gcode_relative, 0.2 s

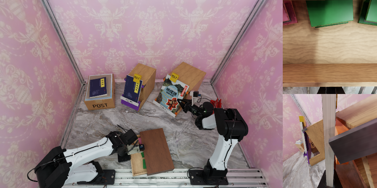R 437 -195 141, 67 74 -1, 67 -61 -42, 6. L 108 145 35, 3 -15 -99, -98 -18 0, 12. Camera -122 61 885, 63 0 -77, 0 -100 0

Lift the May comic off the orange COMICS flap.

T1 G91 G1 X0.0 Y-0.4 Z0.0 A0.0 B0.0 C0.0 S0.0
T2 G91 G1 X-4.1 Y17.9 Z-0.8 A0.3 B0.1 C0.0 S0.0
